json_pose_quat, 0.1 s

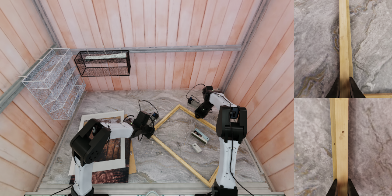R 480 -321 18, 16 16 -97, 71 -70 0, 14. L 382 -10 18, 46 -45 -76, -70 -71 0, 14. Camera -123 -7 828, 70 3 -72, 1 -100 -3
{"right": {"position": [0.480, -0.321, 0.018], "rotation": [0.042, -0.916, -0.384, -0.105], "gripper": 0.014}, "left": {"position": [0.382, -0.010, 0.018], "rotation": [0.131, 0.869, -0.356, 0.317], "gripper": 0.014}}

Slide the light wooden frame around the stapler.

{"right": {"position": [0.472, -0.335, 0.015], "rotation": [0.041, -0.931, -0.351, -0.090], "gripper": 0.000}, "left": {"position": [0.392, -0.018, 0.015], "rotation": [0.134, 0.867, -0.387, 0.284], "gripper": 0.000}}
